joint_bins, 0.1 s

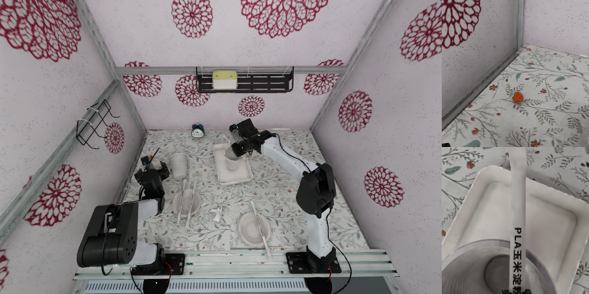R joints 30 123 110 -43 -2 -2, 473 -23 144, 49 30 -82, 54 -84 1, 9. L joints 5 88 23 49 -22 -5, 382 397 126, 87 44 -24, 45 -89 -1, 91. Camera -54 60 800, 64 -1 -77, -1 -100 0

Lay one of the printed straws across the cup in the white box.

128 128 129 127 128 128 16 128 128 128 128 128 128 255
